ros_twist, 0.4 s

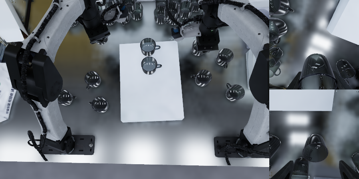R 365 -173 81, 1 0 -100, 100 6 1, 80. L 376 188 124, 3 0 -100, -91 -41 -2, 52. Camera -15 8 851, 25 7 -96, 2 -100 -7

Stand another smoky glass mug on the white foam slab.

right_twist: {linear: {x: 0.000, y: -0.001, z: -0.050}, angular: {x: 0.00, y: 0.00, z: 0.00}}
right_gripper: {position: 0.082}
left_twist: {linear: {x: -0.024, y: -0.057, z: 0.001}, angular: {x: 0.00, y: 0.00, z: 1.54}}
left_gripper: {position: 0.041}
